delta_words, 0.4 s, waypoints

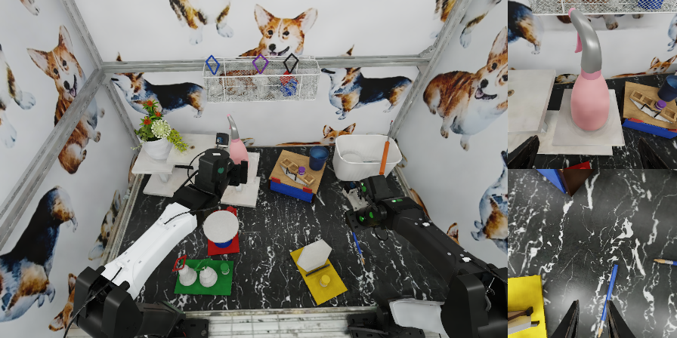R 312 768 429, -11 91 40, 95 -2 31, 26. L -85 581 528, 14 39 91, 99 0 -15, 91. Camera 884, -1 76 65, 100 1 0

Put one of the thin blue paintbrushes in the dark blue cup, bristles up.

R right 27 down 16 near 43 tipaway 5 cw 7 tipleft 1 open 1 L open 1
